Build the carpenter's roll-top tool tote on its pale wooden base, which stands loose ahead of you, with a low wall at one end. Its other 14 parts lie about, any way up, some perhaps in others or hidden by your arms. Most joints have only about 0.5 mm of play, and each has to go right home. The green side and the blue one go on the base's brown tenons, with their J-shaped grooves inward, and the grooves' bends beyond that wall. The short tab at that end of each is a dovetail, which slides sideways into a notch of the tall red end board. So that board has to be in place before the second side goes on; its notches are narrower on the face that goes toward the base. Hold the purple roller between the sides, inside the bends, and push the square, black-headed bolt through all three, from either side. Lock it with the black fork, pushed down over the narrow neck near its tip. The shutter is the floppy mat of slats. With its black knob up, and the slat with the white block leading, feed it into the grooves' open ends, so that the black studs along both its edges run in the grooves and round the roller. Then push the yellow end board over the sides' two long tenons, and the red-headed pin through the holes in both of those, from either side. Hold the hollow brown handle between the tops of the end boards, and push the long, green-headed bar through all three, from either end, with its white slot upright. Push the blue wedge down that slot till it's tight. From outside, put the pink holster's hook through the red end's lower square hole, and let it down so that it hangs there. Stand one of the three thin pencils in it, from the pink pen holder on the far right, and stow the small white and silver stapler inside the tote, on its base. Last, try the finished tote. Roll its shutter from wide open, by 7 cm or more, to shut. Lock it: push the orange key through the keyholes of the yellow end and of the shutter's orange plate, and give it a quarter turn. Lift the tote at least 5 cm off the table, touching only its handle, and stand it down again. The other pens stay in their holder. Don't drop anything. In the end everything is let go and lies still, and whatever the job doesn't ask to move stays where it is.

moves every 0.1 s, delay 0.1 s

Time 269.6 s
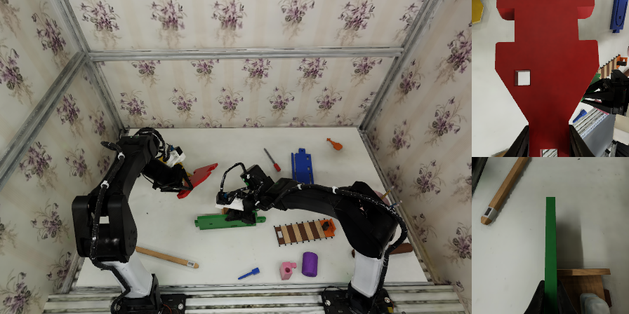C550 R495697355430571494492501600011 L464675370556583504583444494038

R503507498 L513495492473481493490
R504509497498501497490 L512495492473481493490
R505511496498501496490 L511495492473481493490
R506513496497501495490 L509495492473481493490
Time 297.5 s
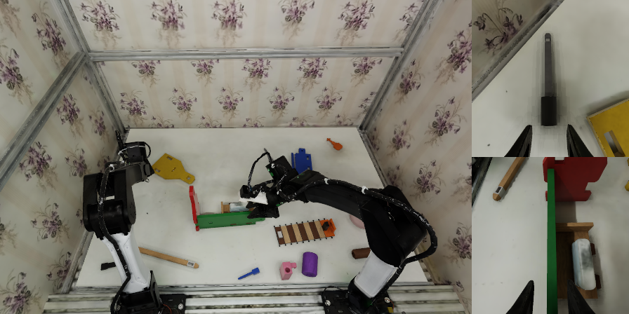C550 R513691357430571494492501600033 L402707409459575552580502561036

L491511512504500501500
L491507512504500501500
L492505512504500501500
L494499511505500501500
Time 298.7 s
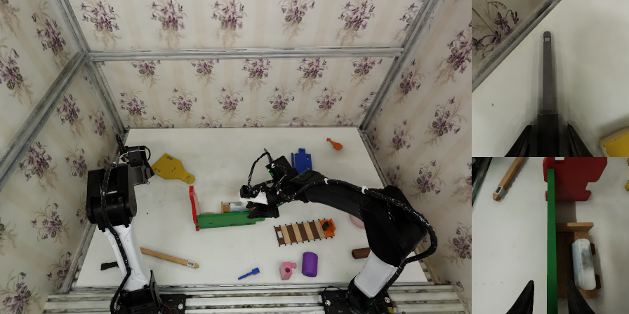C550 R513691357430571494492501600033 L400712413458573555579500561036

L500499500500500500473
L500499500500500500486
L501499500500500500490
L501499500500500500490
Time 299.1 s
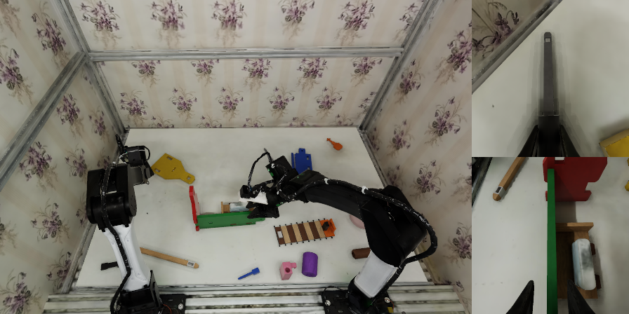C550 R513691357430571494492501600033 L399712413458572555579500561019

L501499500500500500490
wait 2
L501492500
L501484500
L501477500
L500470500
L500471500
L500473500
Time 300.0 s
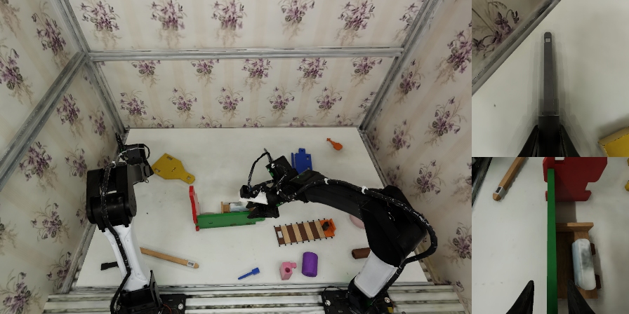C550 R513691357430571494492501600033 L399711412459575552579501561019

L500475502504500501490
L500478502504500501490
L500478503504500501490
L499477503505500501490
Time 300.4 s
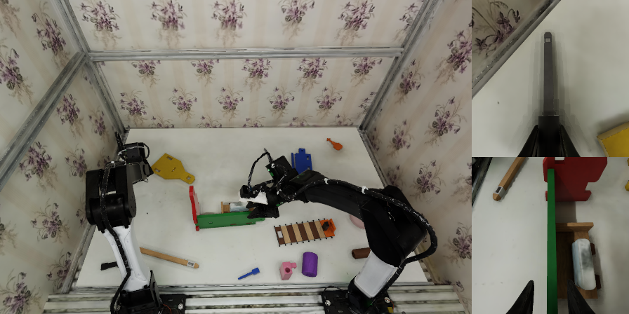C550 R513691357430571494492501600033 L400710412459575551579502561019

L499479504505500501490
L499484504504500501490
L500494502
hold
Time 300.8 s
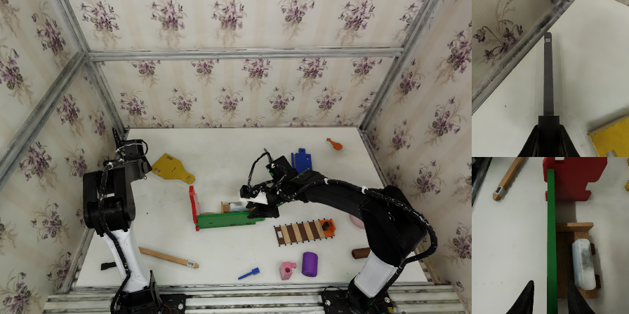C550 R513691357430571494492501600033 L399704413458573555579500561019

L500503500
L500503500
L500503500
L500503500
L500503500
L500503500
L500502500
L500502500
L500502500
R495502500 L505492502
R490505500 L509483503499501499490
R489507500 L517472504498501498490
R488509501 L526463504498502498490
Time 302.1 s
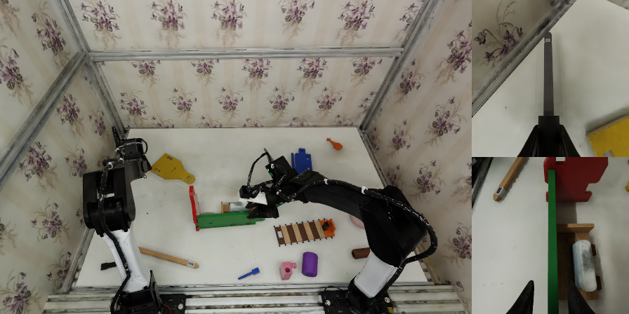C550 R512691356430571493491501600033 L400702414459573555580500560020

R490512503 L531460502498502497490
R491514504 L533460496498501497490
R492517504 L532462491497500497490
R492517504 L531465487496499497490
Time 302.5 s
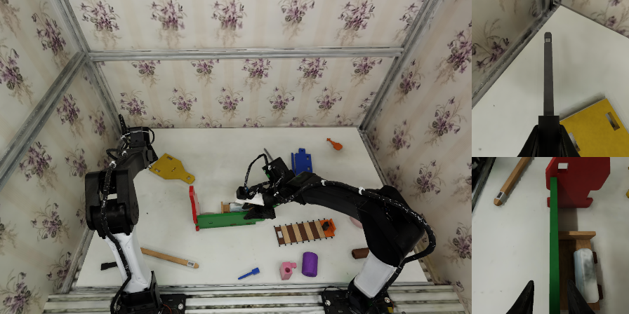C550 R510691356429570493491500600033 L409692417463573557582498557020

R492517503 L533467484495499497490
R492517503 L533467482495499497490
R492517503 L533468479495499498490
R494516503 L533468477495499498490
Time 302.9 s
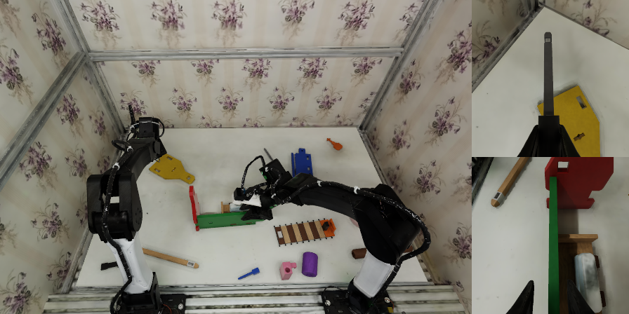C550 R508693356429570493491500600033 L421682416467576556584496554020

R496514503 L533469475495499499490
R498512503 L532470474495499499490
R498512502 L531472471495499499490
R498512502 L530473469495499499490
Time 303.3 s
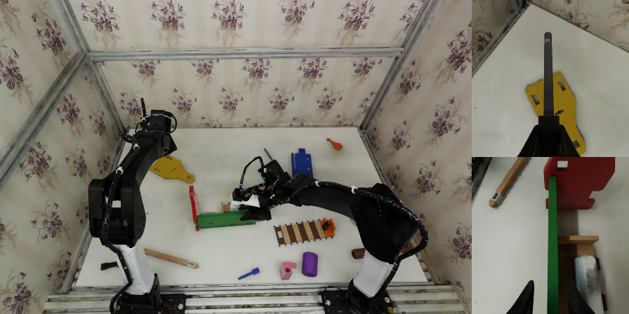C550 R507694356429570494491500600033 L433674412470578556586496552020

R498512502 L529474468495499500490
R499511502 L530474466496499500490
R500507501 L529475465496499500490
R500502501 L528477464496498500490
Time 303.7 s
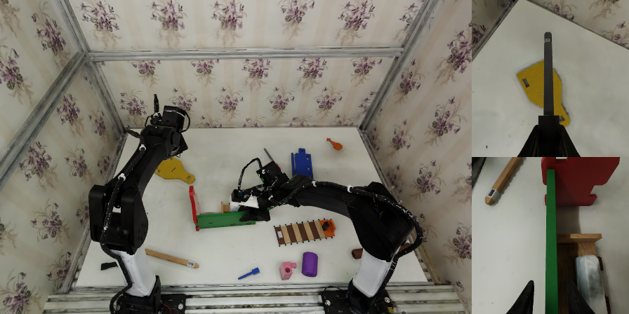C550 R506697357430571494492501600033 L446666405474580554587495548020

R500500500500500500467 L526478463496498501490
R500500500500500500467 L525479461496498501490
R500500499500500500487 L524480460496498502490
R500500500500500500490 L522481458496498502490
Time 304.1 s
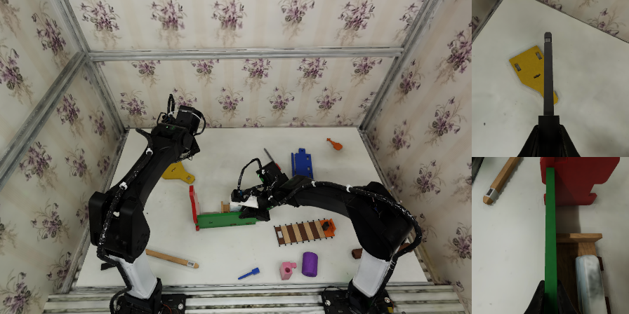C550 R506697357430571494492501600011 L458661396477581553589495546020

R500500500500500500490 L521482457496498503490
R500500500500500500490 L519484456496498503490
R501502499 L518485455497498503490
R502503499499500499490 L516487455497498503490
